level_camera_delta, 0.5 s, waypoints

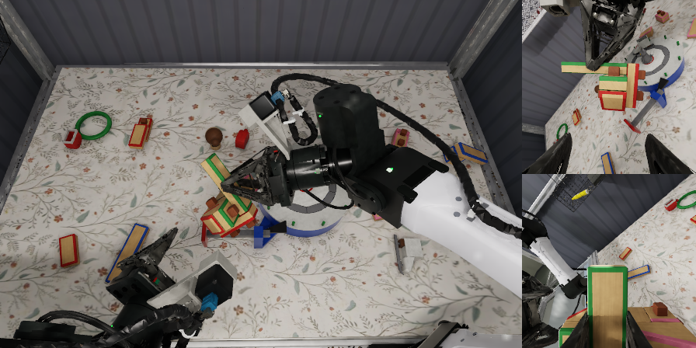R -35 446 237, -95 32 -3, 19 64 74, 31. L -89 446 130, 31 39 87, 61 62 -49, 68. Camera 709, 1 87 49, 100 -2 0

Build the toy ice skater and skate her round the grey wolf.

R514514566438522487469 L364588566461445511499
